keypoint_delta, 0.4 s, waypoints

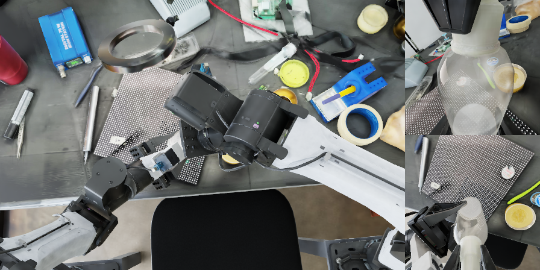R -10 628 167, -32 93 19, 94 27 22, 25. L -48 719 172, 72 29 63, 55 32 -77, 50. Camera 820, 0 97 26, 100 0 0

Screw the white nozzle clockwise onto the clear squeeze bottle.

R500501500512499530486503466 L500497501497493509503495498
